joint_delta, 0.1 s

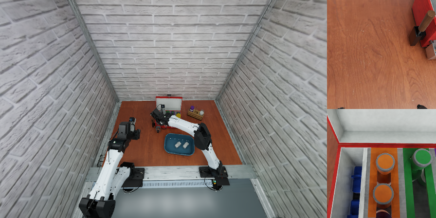R joints 53 127 113 -45 36 45, 406 64 145, 70 -3 -71, -4 -100 0, 40. L joints -7 45 46 -46 0 1, 248 268 201, 70 -9 -71, -14 -99 0, 60. Camera -124 69 906, 63 -1 -77, -2 -100 0

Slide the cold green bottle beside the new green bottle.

R454480509448511528493 L500500500500500500501
